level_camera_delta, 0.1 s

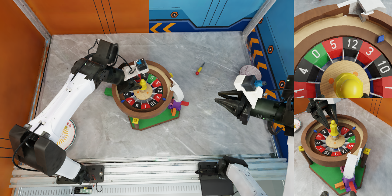R 231 501 194, -77 45 46, 52 2 85, 20. L -33 627 306, 68 72 13, 22 -4 -97, 37. Camera 837, 0 93 36, 100 0 0

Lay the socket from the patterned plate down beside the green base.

R500500500500500500501 L457471493497485505499
